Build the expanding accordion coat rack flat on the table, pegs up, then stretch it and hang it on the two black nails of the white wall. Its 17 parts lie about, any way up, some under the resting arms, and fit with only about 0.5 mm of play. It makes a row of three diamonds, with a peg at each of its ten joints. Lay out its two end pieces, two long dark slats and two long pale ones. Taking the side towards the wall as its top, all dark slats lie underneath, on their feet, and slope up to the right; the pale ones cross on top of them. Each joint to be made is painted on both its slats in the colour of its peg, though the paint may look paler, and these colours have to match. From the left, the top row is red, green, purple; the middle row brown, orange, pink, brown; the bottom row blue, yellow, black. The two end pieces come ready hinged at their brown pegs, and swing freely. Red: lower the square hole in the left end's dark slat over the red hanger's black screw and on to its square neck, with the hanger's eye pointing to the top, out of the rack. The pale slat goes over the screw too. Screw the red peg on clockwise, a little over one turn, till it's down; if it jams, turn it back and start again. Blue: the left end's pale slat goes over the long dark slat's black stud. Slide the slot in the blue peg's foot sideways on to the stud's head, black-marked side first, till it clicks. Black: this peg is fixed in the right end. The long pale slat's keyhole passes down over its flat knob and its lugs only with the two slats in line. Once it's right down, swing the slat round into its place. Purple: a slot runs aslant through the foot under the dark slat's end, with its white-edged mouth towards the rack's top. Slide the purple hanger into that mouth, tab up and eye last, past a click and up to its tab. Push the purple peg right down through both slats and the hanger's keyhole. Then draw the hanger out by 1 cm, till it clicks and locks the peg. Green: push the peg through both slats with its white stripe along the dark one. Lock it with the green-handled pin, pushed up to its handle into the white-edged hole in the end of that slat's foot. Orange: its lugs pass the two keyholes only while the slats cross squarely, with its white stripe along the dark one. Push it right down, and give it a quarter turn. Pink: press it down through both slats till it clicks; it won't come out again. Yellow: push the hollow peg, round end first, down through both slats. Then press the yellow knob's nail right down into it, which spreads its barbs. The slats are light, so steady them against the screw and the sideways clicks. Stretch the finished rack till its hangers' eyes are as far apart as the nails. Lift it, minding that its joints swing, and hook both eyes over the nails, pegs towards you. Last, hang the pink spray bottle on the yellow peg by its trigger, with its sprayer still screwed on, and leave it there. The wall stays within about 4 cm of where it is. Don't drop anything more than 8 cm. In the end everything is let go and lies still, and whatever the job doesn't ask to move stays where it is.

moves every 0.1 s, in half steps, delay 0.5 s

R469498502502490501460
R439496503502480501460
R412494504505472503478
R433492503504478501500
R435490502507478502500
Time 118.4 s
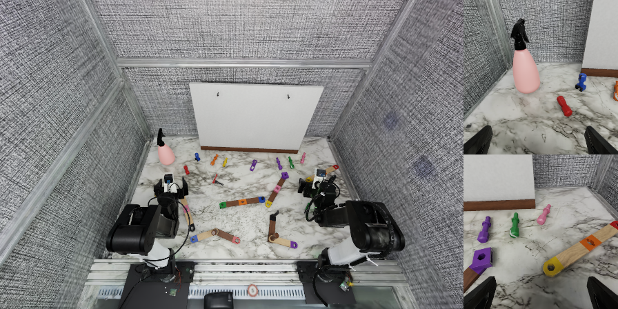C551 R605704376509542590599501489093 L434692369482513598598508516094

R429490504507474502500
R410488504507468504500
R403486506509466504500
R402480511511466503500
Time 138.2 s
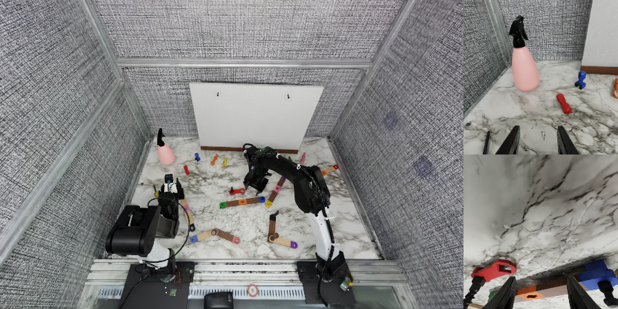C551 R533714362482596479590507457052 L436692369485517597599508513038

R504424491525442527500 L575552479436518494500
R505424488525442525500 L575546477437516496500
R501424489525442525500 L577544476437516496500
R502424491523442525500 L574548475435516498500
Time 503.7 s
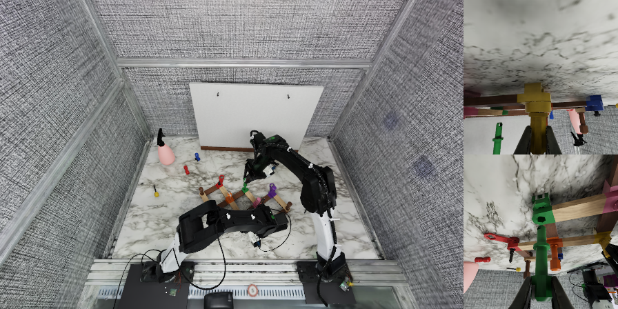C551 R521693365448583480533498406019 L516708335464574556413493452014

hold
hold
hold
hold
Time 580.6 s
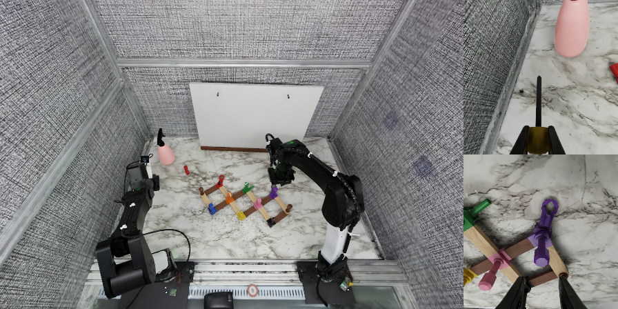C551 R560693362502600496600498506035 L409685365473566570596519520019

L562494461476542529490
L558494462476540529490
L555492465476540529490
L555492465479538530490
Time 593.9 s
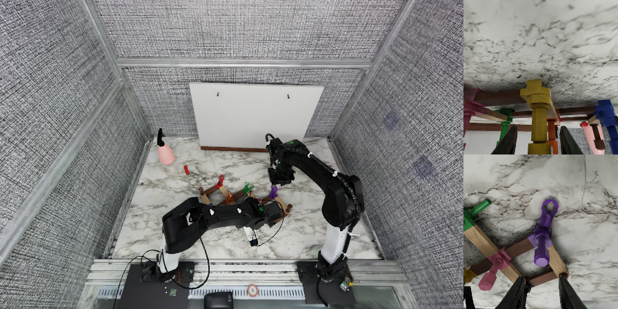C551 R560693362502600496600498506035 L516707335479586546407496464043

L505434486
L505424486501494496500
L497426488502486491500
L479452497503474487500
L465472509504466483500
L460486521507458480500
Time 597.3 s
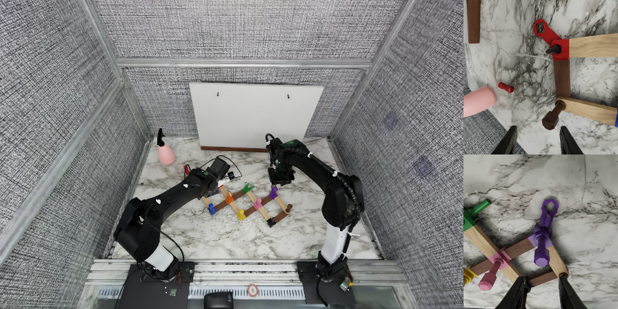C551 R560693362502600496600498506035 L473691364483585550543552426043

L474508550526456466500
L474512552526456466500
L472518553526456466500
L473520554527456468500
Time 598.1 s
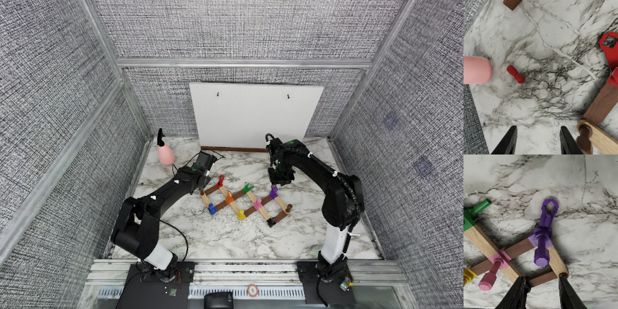C551 R560693362502600496600498506035 L461692374482580557582544464043

R498552500 L472534553527456468500
R494540508 L472536551529456468500
R494536508 L472536551529456468500
R495526505 L473534548529458470500
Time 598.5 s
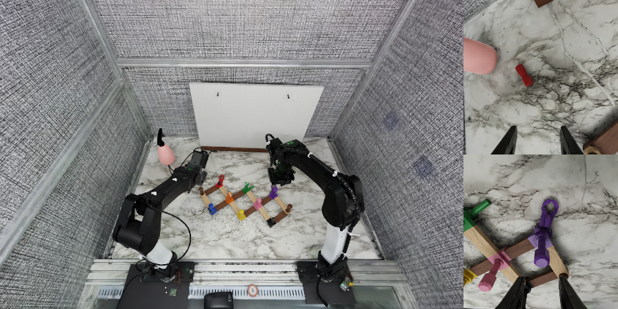C551 R560696361502600495600498506035 L456695379480578560593535486043

R497518503 L477530545527462475500
R496512501 L479524540525468477500
R498512499 L488518532519476485500
R499512496 L487516528517480487500
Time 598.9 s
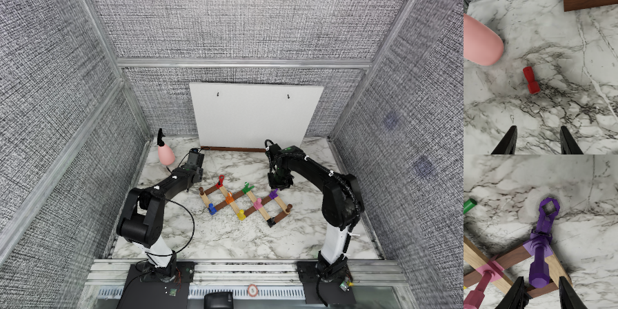C551 R560702361503600495600498505035 L450700384477575562597522510043

R499512496 L488518526516482490500
R499510496 L484520525516480492500
R500506498 L483524523515480492500
L483524523513480493500
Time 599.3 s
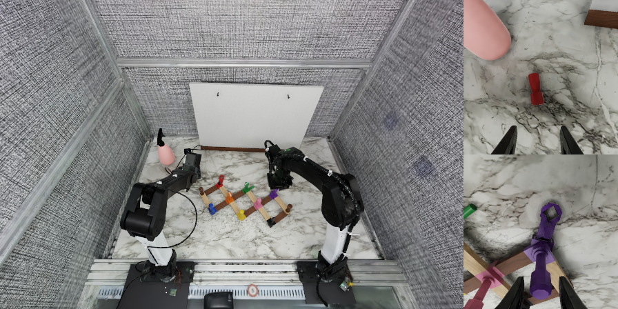C551 R560703362502600497600498505035 L448703388476572565596509526043

L481520521513482493500
L484516519512486497500
L487510516510490499500
L491512513508492500500
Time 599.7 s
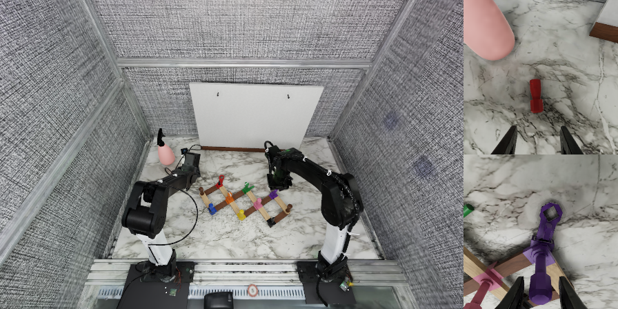C551 R560704361502600496600498504036 L447705390475570567594502533043

L490514511505492503500
L492514508505494503500
L492516508505494503500
L492512508505494503500
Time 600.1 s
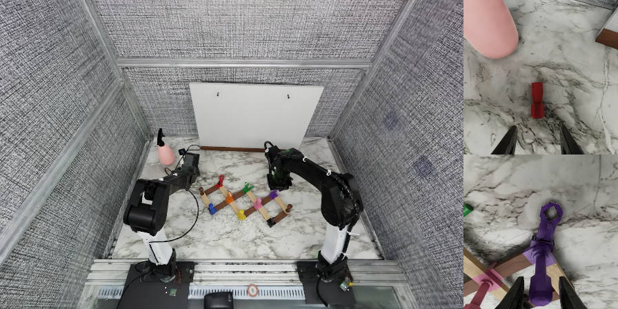C551 R560705361502600496600498504036 L446706392474569568593498537043

L493504506
L497498505
L499496502
hold
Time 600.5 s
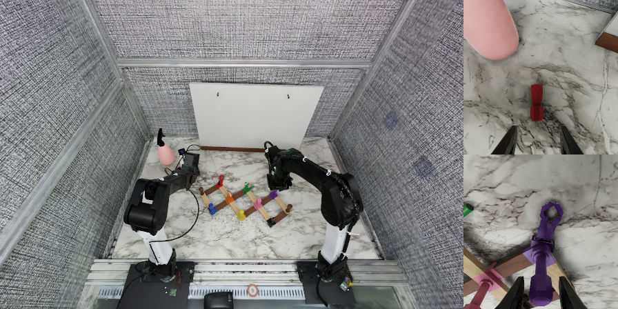C551 R560705361502600496600498504036 L445706392474569568592497538043

hold
hold
hold
R500498500500500500465 L499520502498502499495
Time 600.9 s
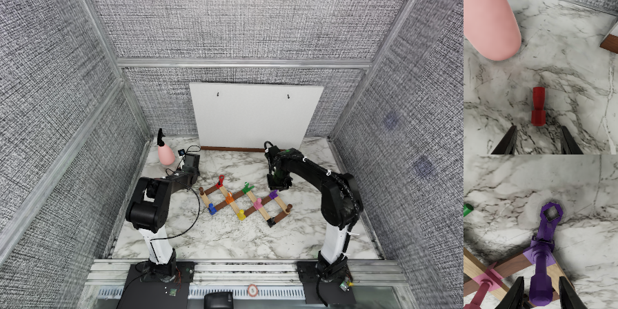C551 R560705361502600496600498504036 L444707393471567569591497541043

R500498500500500500465 L498536507498502499495
R500498500500500500482 L498544509
R500500500500500500482 L499542511
R500500500500500500482 L500528515
R500500500 L500518516
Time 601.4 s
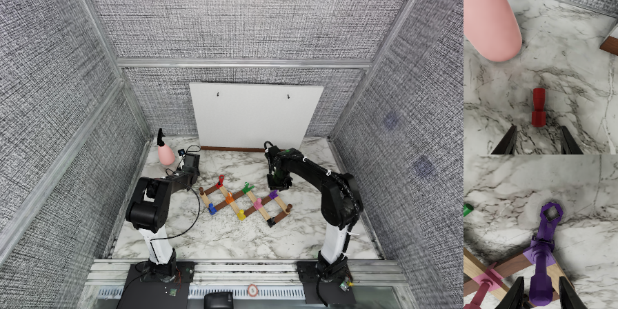C551 R560705361502600496600498504019 L444707393471566569591497541042

R500498500 L502514516
R500498500 L503510514
L505512511
L505512511
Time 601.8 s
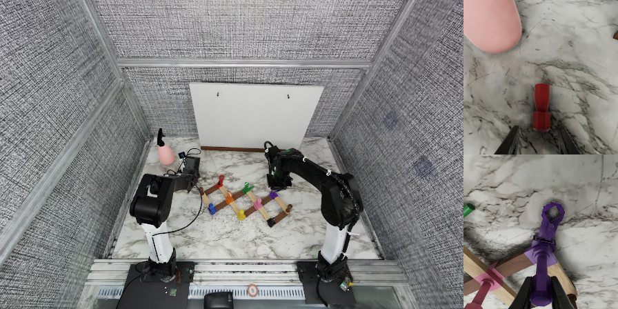C551 R560705361501600496600499505019 L443715393470568567591499542039

L503516514
L505512511
L504506509
L506500509
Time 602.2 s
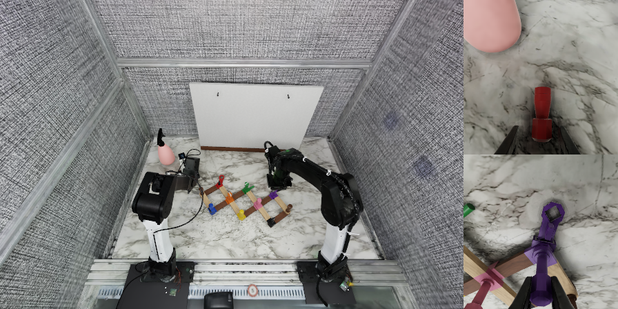C551 R560705361501600496600499505019 L442717395470567568590498543039

L506498509
L508500508
L508500506
L506500507
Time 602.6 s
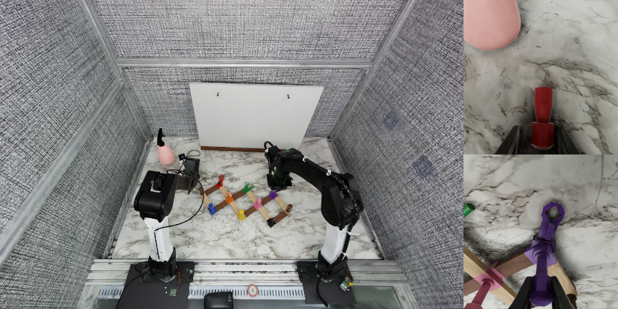C551 R560705361501600496600499505019 L442719395469567567590498543039

L503500505
L503498505
L501496506
L501496504
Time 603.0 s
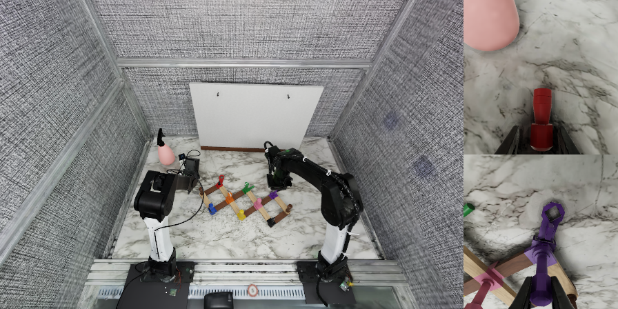C551 R560705361502600496600499505019 L442719395471567568591498542039

L501498504
hold
hold
hold
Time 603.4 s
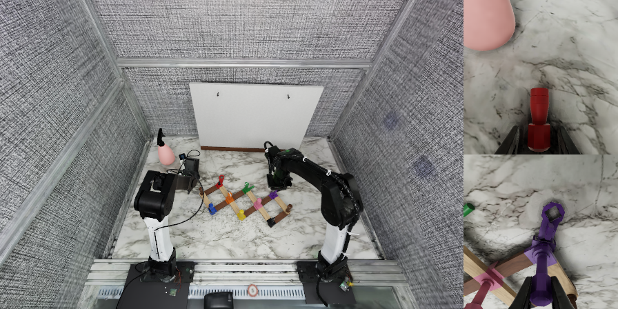C551 R560705361502600496600499505019 L443719396472568568591497540039

hold
hold
L500498498500498502492
L500496498500498502492
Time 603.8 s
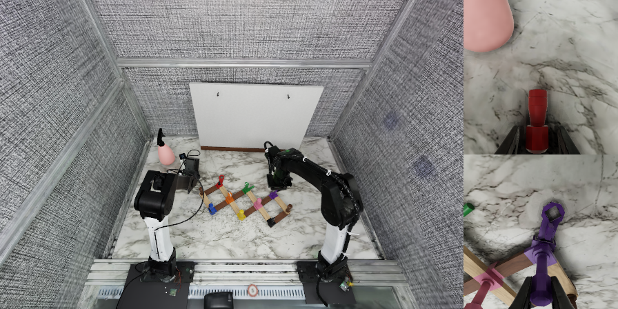C551 R560705361502600495600499505019 L443719396472567568592497540039

L500496498500498502484
L500496498500498502484
L500496498500498502484
L500496498500498502487
L498496499500498502488
L498498499500498502492
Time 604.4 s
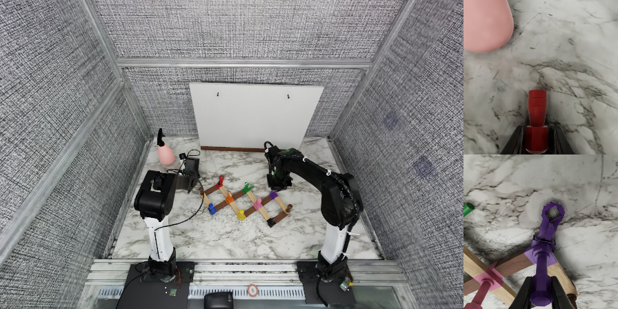C551 R560705361502600495600499505019 L443719396472567568592497540026

L498498499500500500492
L500498500500500500492
hold
hold
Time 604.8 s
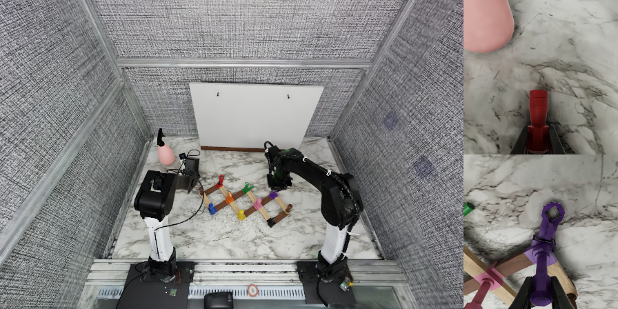C551 R560704361502600495600499505019 L443719396472567568591497540019

L500472500
L500444500
L505428497498500490490
L511416495497500480490
L528430489492498467490
L540456477483498459490
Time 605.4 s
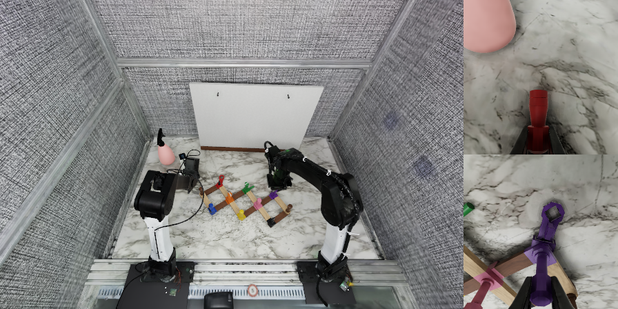C551 R560704361502600495600499505019 L442719396471568568591498541019

L545478468475498453490
L550488460473496449490
L552484460472494447490
L554478459474492447490
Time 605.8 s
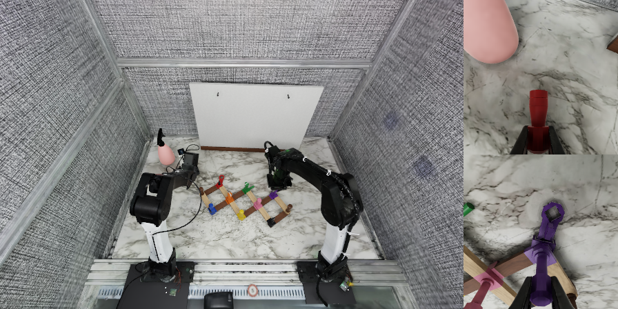C551 R560704361502600495600499505019 L444708397474569568591493541019

L554474461472490447490
L554474459473488449490
L552474460471488450490
L551480458467486451490
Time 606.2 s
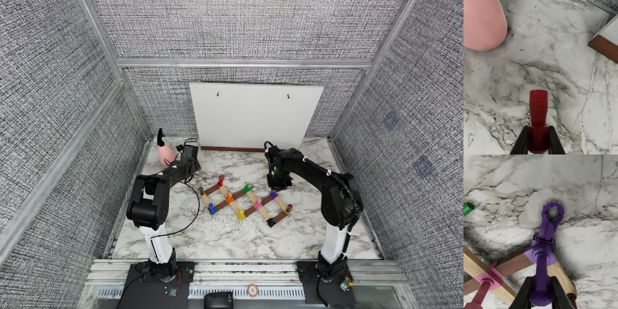C551 R560704361502600495600499505019 L450705395488580559587480545019

L551484458465484451490
L552490460463484452490
L553502456459484455490
L552508454456482456490
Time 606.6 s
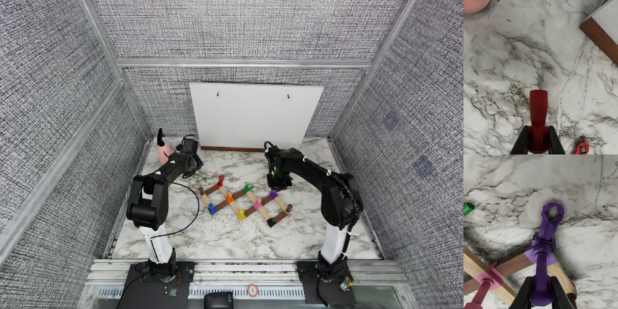C551 R560704361502600495600499505019 L458701392503587550579467552019

L550504454454482456490
L551498456454480456490
L551496458454480458490
L551496456452480459490
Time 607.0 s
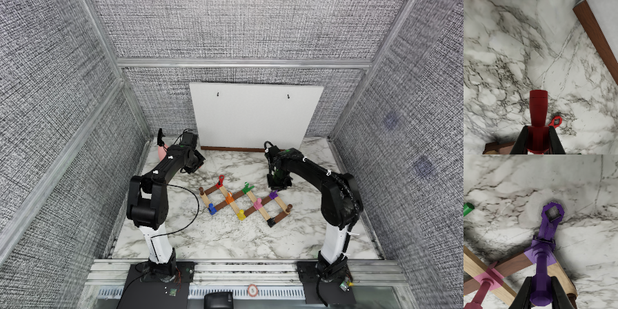C551 R560704361502600495600499505019 L464695389518590540567459562019

L553496456450480459490
L554494453450480459490
L554492453449478461490
L554490453447478462490
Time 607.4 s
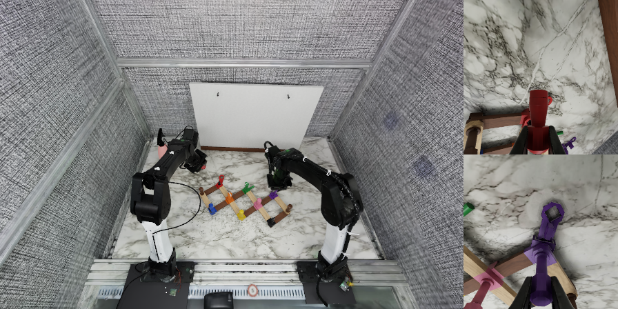C551 R560704361502600495600499505019 L471693386531591528553459574019

L555488455447478464490
L555490455445478464490
L554490453445478464490
L553492456448480466490
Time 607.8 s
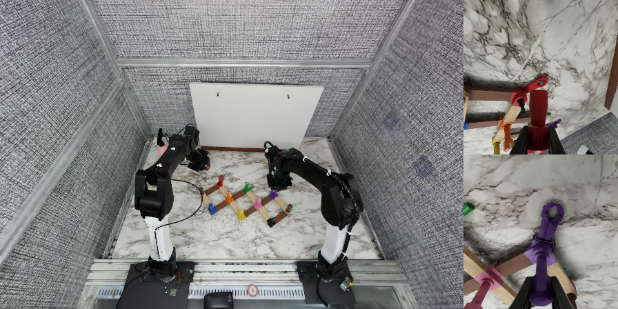C551 R560704361502600495600499505019 L477691383543589516539466585019

L547494459456484472490
L537502466463488478490
L530508472471492483490
L525514475475494484490
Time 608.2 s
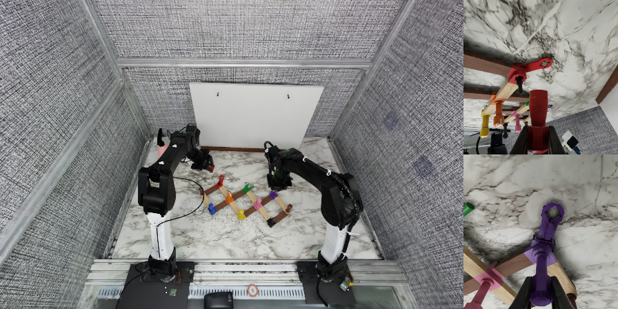C551 R560704361502600495600499505019 L482689381554584505525478594019

L523520476478496485490
L521526476478496487490
L521528478478498487490
L520522480481498488490
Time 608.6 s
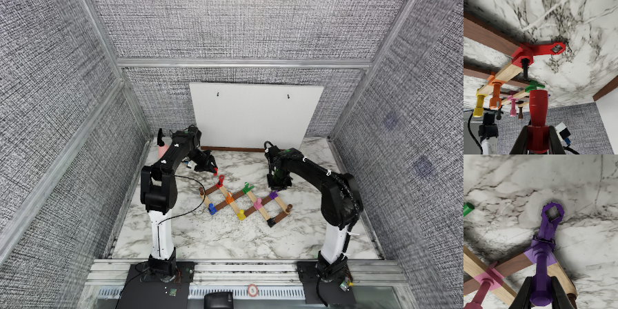C551 R560704361502600495600499505019 L486688379560580499517488598019

L518518481483500490490
L517512479485500489490
L517510477485500489490
L517510477485500489490
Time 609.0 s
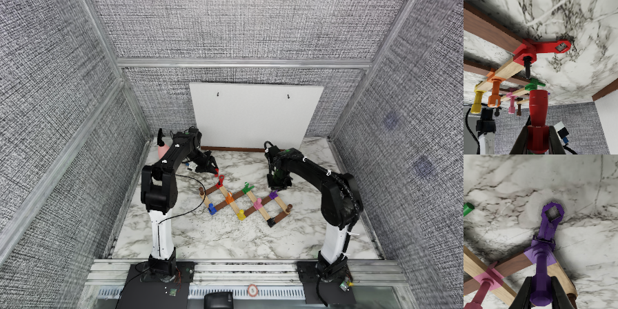C551 R560704361502600495600498505019 L487690378562578497515491599019

L515510478485500491490
L514508482488500493490
L509506487490500494490
L504504491493500498490
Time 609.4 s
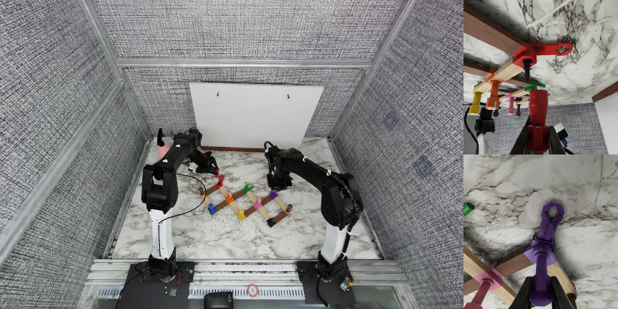C551 R560704361502600495600498505019 L487691378562578497515492599019

L500502494
L499500494
L497500497
hold
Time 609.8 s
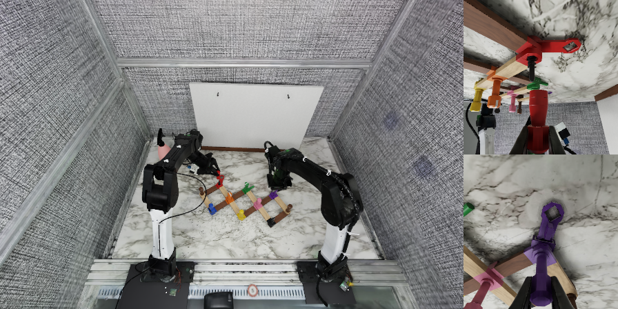C551 R560704361502600495600498505019 L489692377565576494515496599019

hold
hold
hold
hold
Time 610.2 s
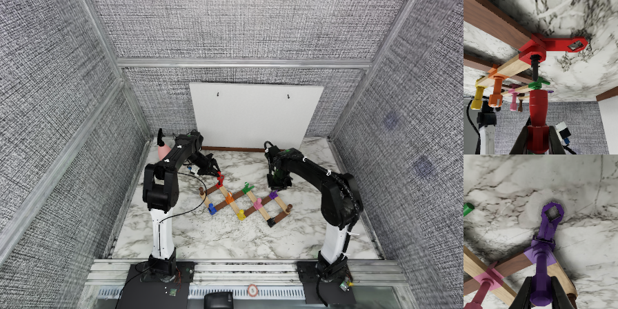C551 R560704361502600495600498505019 L489692376566575492514498599019

L498506500
L498510499
L498516499
L499514502
L500512508
L501510510506500499490
L501506510506500499490
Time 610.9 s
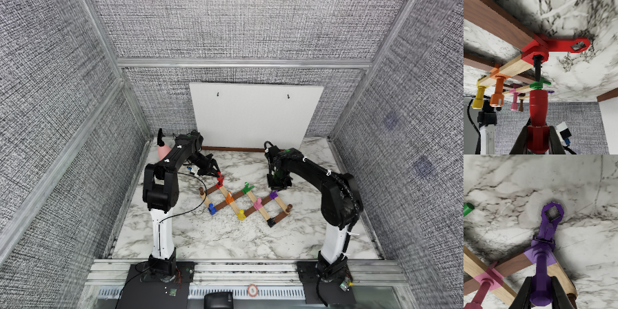C551 R560704361502600495600498505019 L489693375566575491514499599019

L500504508
L500502508
L500502508
L500502506
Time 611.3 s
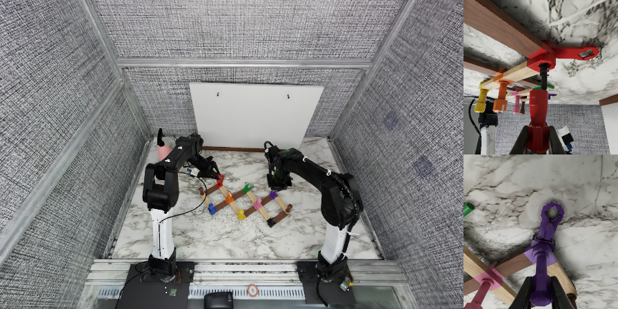C551 R560704361502600495600499505019 L489695374565575490514500599019

L500502506
L500502506
L499500504
hold
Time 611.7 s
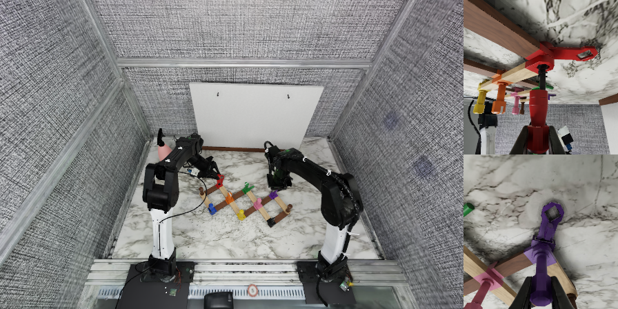C551 R560704361502600495600499505019 L489695374566575491514500599019

hold
hold
hold
L500502500
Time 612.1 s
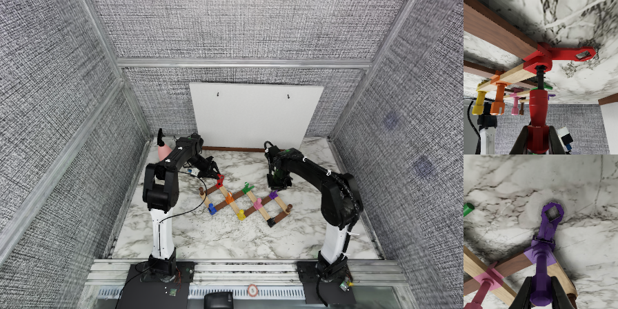C551 R560704361502600495600499505019 L489695375566575491514499599019

L500506500
L500508500
L500510502
L500512502
L500514502
L500512502
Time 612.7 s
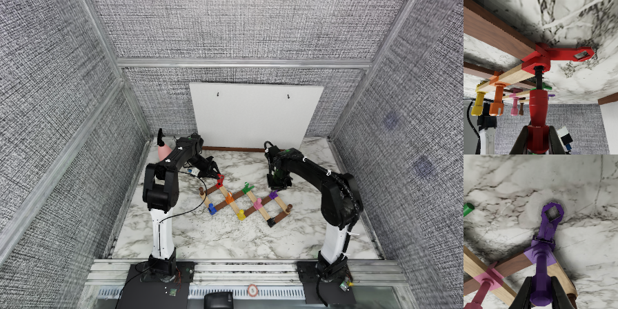C551 R560704361502600495600499505019 L489696375566575492514498599019

L500508502
L500506502
L498504500
L498504500
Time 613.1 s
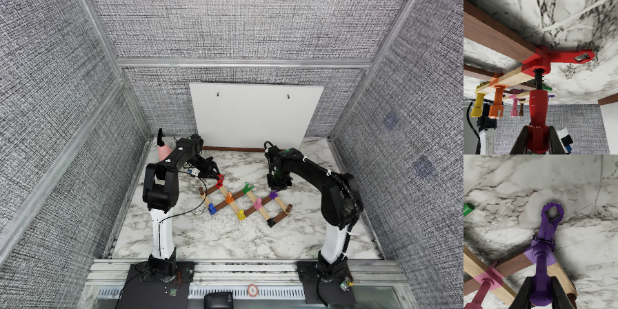C551 R560704361502600495600499505019 L489697375566575492514498599019

L500504500
hold
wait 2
L498504500
L498510500
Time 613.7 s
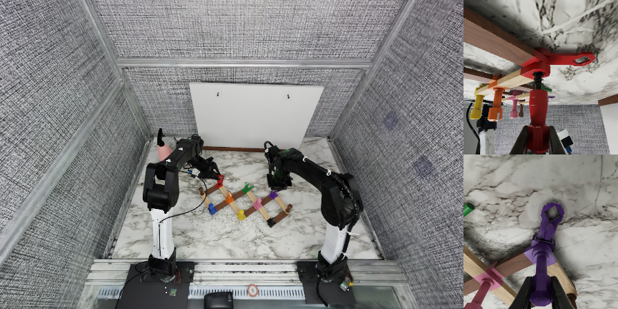C551 R560704361502600495600499505019 L489698375566575492514498599019

L500514500
L500516500
L500510500
L500506500
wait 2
